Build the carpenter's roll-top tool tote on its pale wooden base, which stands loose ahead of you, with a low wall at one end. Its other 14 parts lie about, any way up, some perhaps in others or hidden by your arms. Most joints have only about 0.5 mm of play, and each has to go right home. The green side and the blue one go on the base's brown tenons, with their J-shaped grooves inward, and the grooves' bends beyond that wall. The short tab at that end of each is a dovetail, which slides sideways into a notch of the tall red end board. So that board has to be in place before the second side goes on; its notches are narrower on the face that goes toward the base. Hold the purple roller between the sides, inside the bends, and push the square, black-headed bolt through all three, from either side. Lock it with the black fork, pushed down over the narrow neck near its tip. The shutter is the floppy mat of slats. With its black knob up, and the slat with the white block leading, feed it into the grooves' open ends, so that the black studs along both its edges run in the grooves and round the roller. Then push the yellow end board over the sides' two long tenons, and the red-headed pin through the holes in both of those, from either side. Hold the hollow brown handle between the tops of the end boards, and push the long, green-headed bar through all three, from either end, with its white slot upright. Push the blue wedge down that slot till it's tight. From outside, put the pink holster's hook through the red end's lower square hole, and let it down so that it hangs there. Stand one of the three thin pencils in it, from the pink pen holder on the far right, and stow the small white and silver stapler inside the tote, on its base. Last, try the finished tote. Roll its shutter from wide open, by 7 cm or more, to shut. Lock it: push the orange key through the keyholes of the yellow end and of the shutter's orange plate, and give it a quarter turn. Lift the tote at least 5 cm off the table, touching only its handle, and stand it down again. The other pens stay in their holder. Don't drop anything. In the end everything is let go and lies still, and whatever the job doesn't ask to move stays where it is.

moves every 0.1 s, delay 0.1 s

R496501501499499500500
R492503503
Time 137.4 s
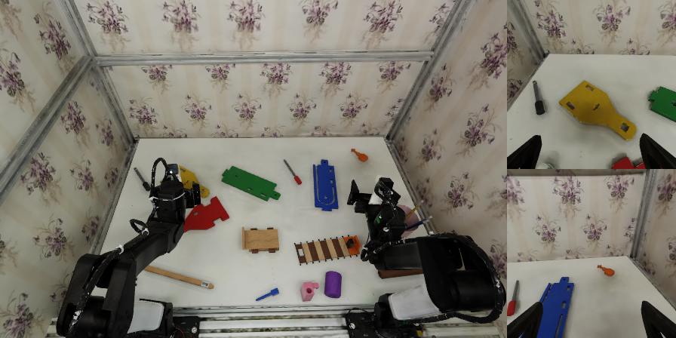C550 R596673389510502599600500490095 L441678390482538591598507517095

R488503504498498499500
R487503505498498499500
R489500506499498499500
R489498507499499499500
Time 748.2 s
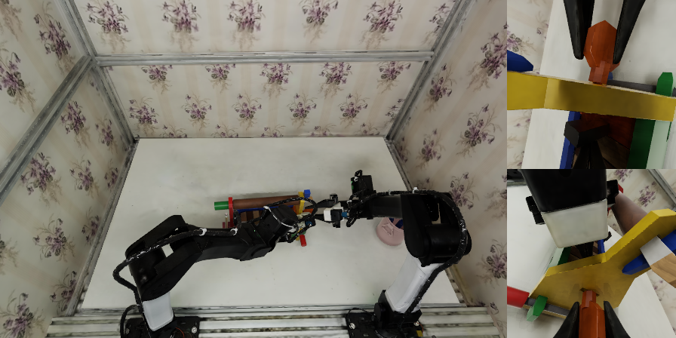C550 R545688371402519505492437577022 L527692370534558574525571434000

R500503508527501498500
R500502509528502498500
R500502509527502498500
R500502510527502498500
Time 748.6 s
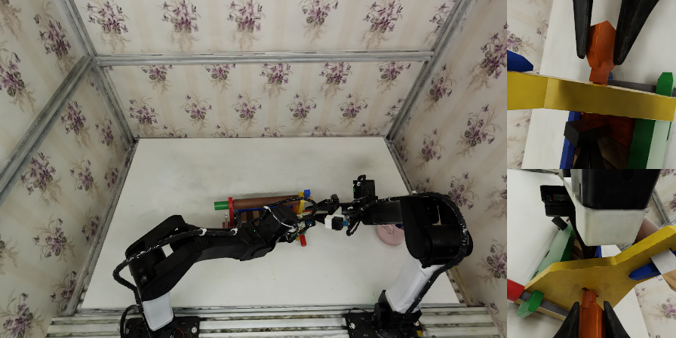C550 R545689370401515507493422563022 L527692370534558574525571434000

R500502510526503498500
R500502510527503498500
R500502510526503499500
R500501511526503499500
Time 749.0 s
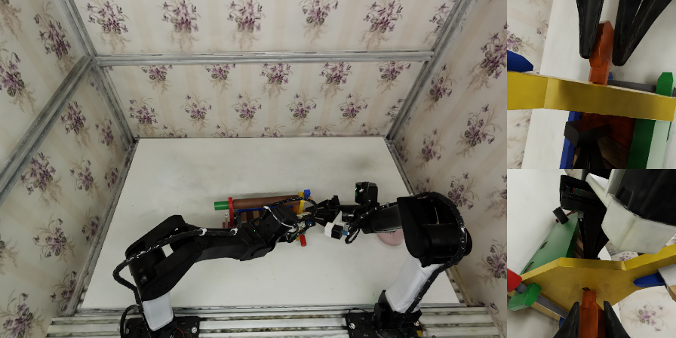C550 R545689370401512510494411544022 L527692370534558574525571434000

R500500512525503500500
R500500512524503500500
R500499512524504500500
R500499511524504500500
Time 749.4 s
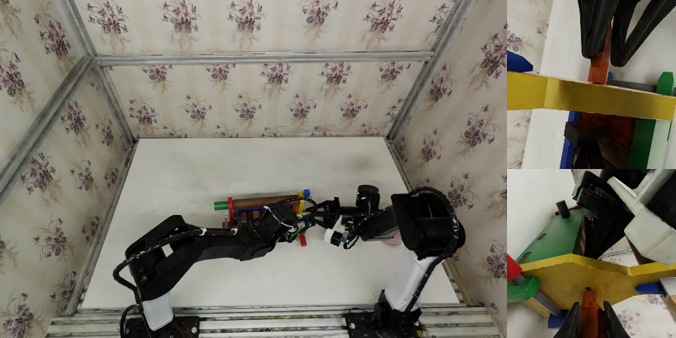C550 R545689370401507511496403522022 L527692370533558575525571434000

R500498511523505500500
R500498512521505500500
R500497512517505500500
R500497512514505500500
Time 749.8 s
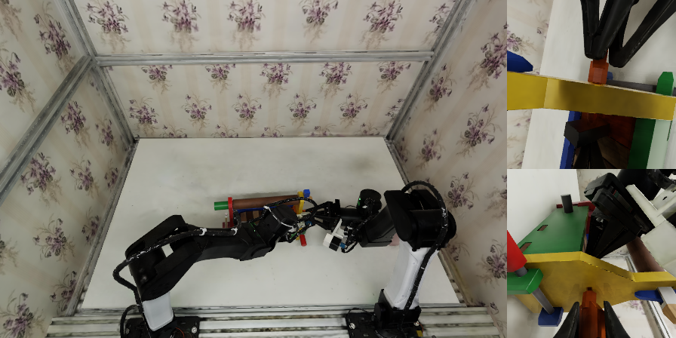C550 R545690369401504512497400506022 L527692370533558575525571434000

R500497512510505500500
R500497512507505500500
R500497512505505500500
R500497512504505500500
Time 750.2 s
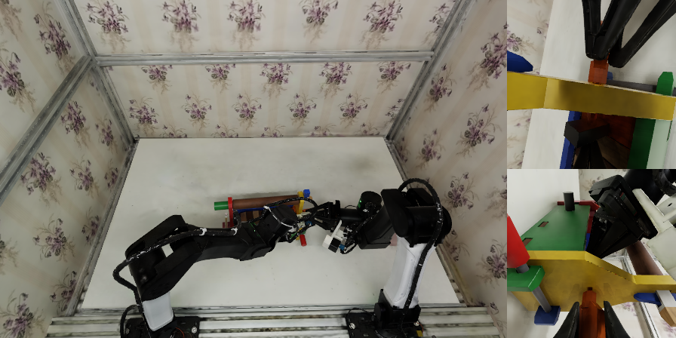C550 R545690369401503512497400500022 L527692370533558575525571434000

R500497512504505499500
R500497512504505499500
R500498511503504499500
R500498510503504499500
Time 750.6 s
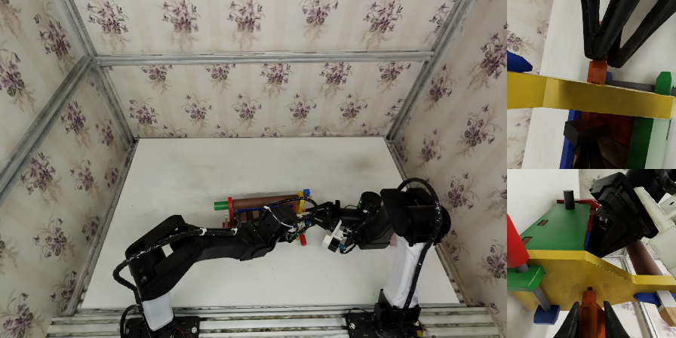C550 R545690370401503513497400498022 L527692370533558575525571434000

R500498509503503500500
R501498507502502500500
R501499504
hold
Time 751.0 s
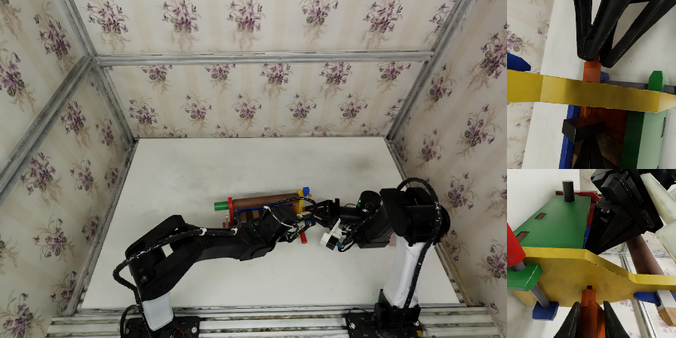C550 R545689372401503516497400497022 L527692370534557575526571434000

hold
R500499498
R500499498
R500499498
R500499498
R499499497
R499499497
R499499497
R500499498
R500499498500499500509
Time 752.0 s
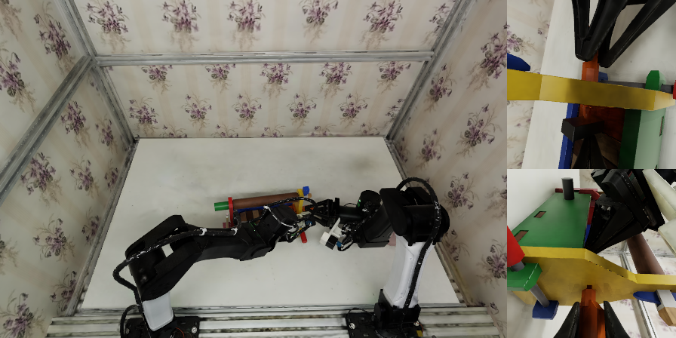C550 R545689373401503517497400497022 L527692370534557575526571434000

R500499498500499500509
R500499497500499500506
R499499497
R499499497
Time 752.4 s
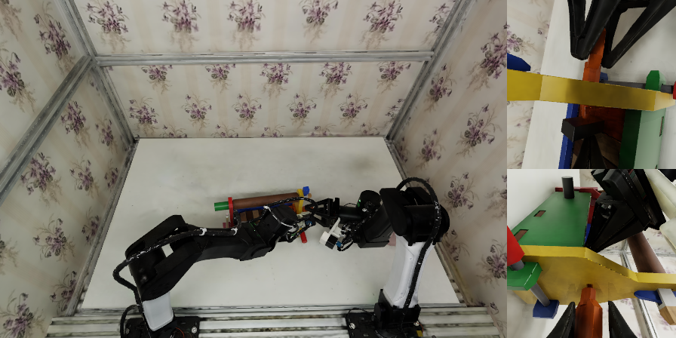C550 R545689373402503518497400497031 L527692370534557575526571434000

R500499498
R500500501499499501500
R500501504497499501500
R500502505497499501500
R500501505495499501500
R500501503491499501500
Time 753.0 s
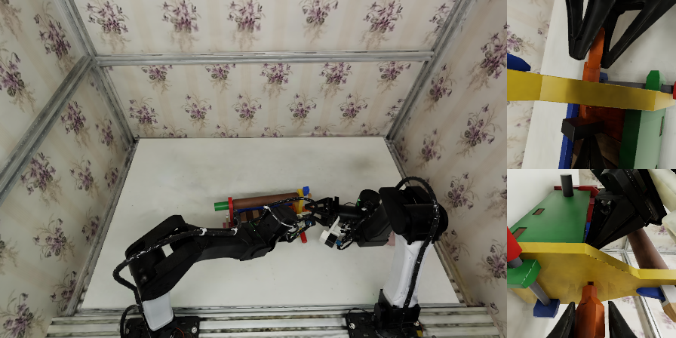C550 R545690375402503518497400500031 L527692370534557575526571434000

R500501502486500500500
R501501500482500499500
R501499500480501498500
R501496500480502497500
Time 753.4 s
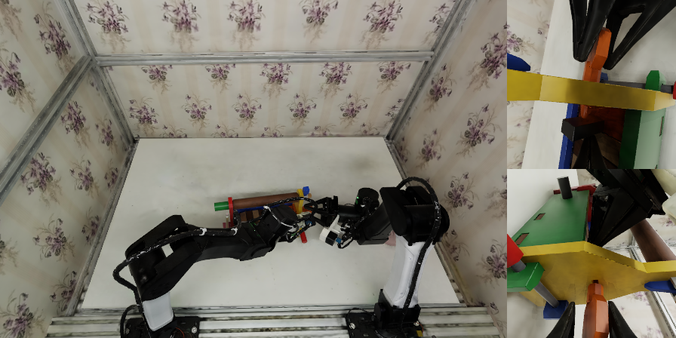C550 R545691375402506517497401516031 L527692370534557575525571434000

R502498501479502496500
R502501500477503496500
R501502499477502495500
R501503497477502495500
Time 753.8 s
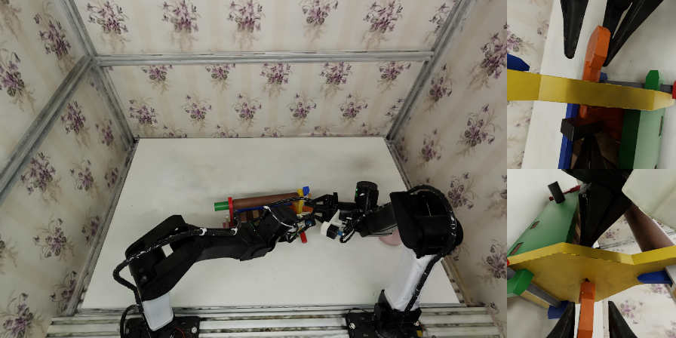C550 R545690376402513517494407537031 L527692370534557575525571434000

R500502497477502495500
R500501495477502495500
R500501495477501496500
R500499495478501496500
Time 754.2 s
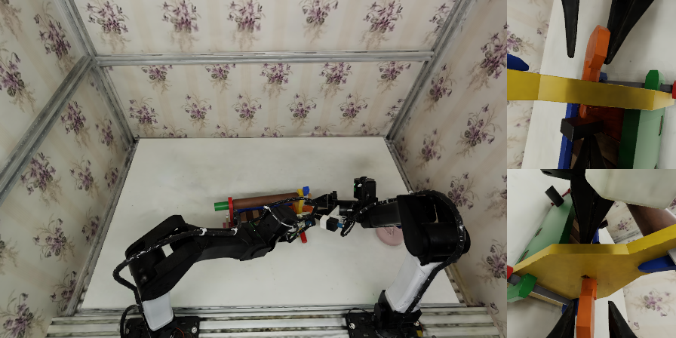C550 R546691376404521517491417555031 L527692370534558575525571434000

R500499495478500496500
R499498494478500497500
R499497494477499497476
R498498492477499497476
